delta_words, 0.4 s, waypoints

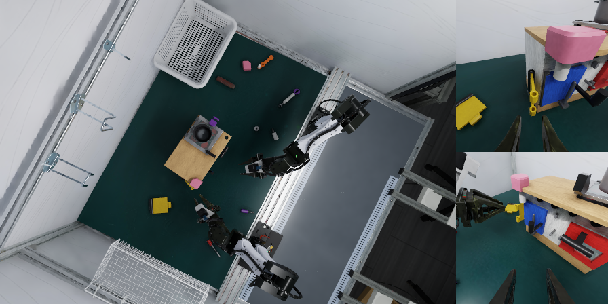R 62 1222 -17, -92 35 -15, -17 -1 99, 36. L -121 1251 -144, -59 24 77, 80 0 61, 26. Camera 1378, 0 100 4, 100 0 0

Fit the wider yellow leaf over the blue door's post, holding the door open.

R right 0 open 1 L left 67 down 43 near 57 tipnear 7 ccw 17 tipright 21 open 66
